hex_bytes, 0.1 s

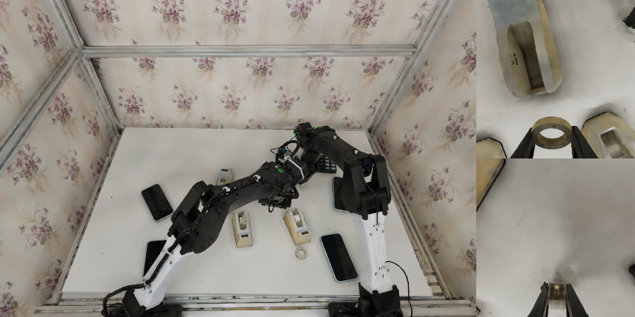R 246 843 590, -3 100 1, 67 1 75, 17. L 131 814 485, 7 94 33, 98 -1 -18, 36. Camera 870, 1 77 64, 100 -1 0

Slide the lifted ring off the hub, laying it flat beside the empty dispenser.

8058027FF800800800F787FD7FC803800800800BAD
